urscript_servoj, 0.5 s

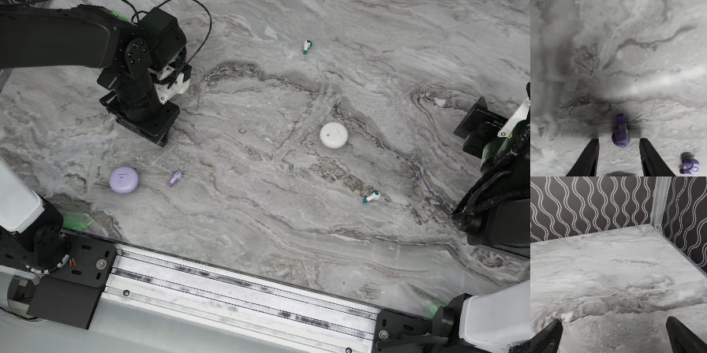R joints -3 90 15 57 6 7, 368 -349 95, 93 -18 -31, -21 -97 -8, 90. L joints -21 94 50 -47 1 -2, 236 218 19, -3 2 -100, -29 -96 -1, 36. Camera -97 -71 723, 39 10 -91, 24 -97 -1
servoj([-0.0496, 1.5645, 0.2591, 0.9898, 0.1119, 0.1220]) # right
rq_move(0) # right
servoj([-0.3690, 1.6489, 0.8745, -0.8173, 0.0153, -0.0408]) # left
rq_move(154) # left

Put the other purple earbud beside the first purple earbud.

servoj([-0.5853, 1.4884, 0.9182, -0.9981, 0.0114, -0.2596]) # left
